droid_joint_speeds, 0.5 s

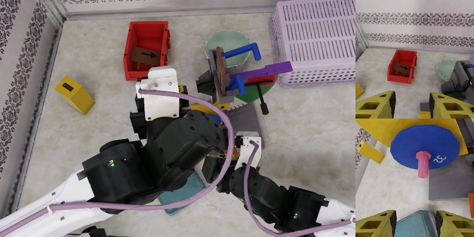R joints 66 81 39 10 20 57, 213 34 142, 64 59 -49, 23 -76 -61, 38. L joints -60 73 76 -47 -62 -37, 278 124 343, 93 16 -32, 15 -99 -5, 32. Camera -2 15 853, 40 14 -91, 6 -99 -13

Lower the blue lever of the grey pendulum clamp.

[-0.34, -0.40, 0.30, -0.78, -0.65, -0.05, 0.59, -0.03, 0.02, 0.02, 0.23, 0.16, 0.11, 0.66]
